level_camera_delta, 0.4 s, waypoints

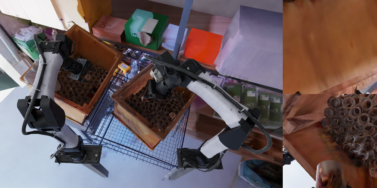R 43 612 379, -50 86 8, 86 49 12, 30. L -235 634 508, 47 86 20, 35 -39 85, 54. Camera 1715, 1 84 54, 100 -1 0

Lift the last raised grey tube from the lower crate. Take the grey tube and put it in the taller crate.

R438459517518504531470 L598423431495518449501
